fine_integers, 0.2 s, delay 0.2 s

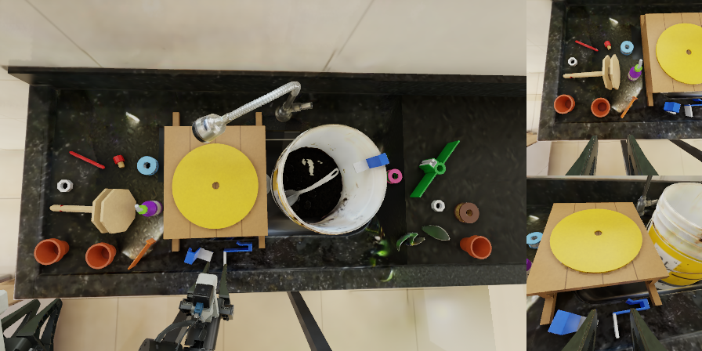R 303 56 127, 83 -15 -53, -13 -99 6, 35. L 288 308 261, 57 -1 -82, -1 -100 0, 31. Camera 459 -10 692, 8 -7 -99, -1 -100 6
30291,5626,12670,26473,-1281,14520,3492,28824,30778,26120,29930,-185,9356,3098

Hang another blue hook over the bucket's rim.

27964,11196,12578,25903,-3525,15223,3520,28836,30771,26136,29927,-196,9369,3122
